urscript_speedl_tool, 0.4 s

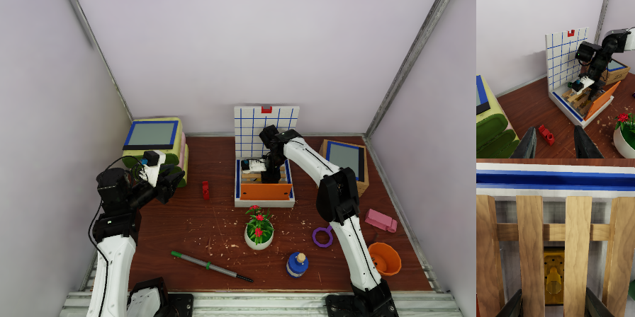R 94 816 556, -25 97 1, 0 -1 100, 54. L -190 577 423, 59 21 78, 80 0 -60, 37. Camera 883, -1 78 63, 100 1 0

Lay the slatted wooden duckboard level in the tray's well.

speedl(in_tool([0.002, 0.000, -0.001, -0.01, 0.00, 0.00]), a=5) # right
rq_move(133) # right
speedl(in_tool([0.000, 0.000, 0.000, 0.00, 0.00, 0.00]), a=5) # left
rq_move(144) # left
